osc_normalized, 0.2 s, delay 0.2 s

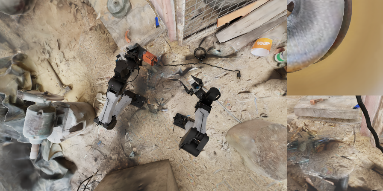R 271 -100 138, 42 87 -26, 90 -44 -1, 74. L 303 219 330, 91 -4 -41, 41 26 88, 55. Camera 167 -50 1118, -11 18 -98, 39 -90 -21

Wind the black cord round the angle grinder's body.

[0.000, 0.000, 0.000, 0.000, 0.000, 0.000, -0.56, 0.004, 0.001, 0.004, -0.004, -0.007, 0.004, 0.71]
